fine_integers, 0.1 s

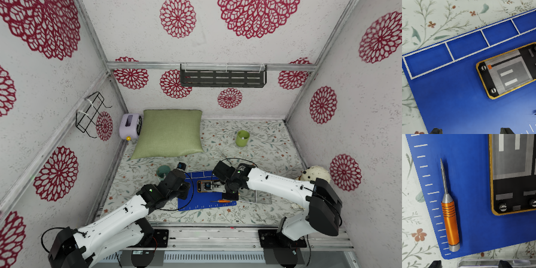R 176 -63 89, 13 8 -99, 99 -6 13, 43. L 199 136 119, 54 -35 -76, -35 -92 17, 46. Camera -132 71 868, 66 -1 -75, 0 -100 2
17558,-6327,8880,22542,21324,2409,4286,19886,13646,11863,26853,-4035,9086,4578

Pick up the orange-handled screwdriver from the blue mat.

16976,-6216,8497,22290,21679,1922,4232,19781,13566,12329,26919,-3930,8914,4512
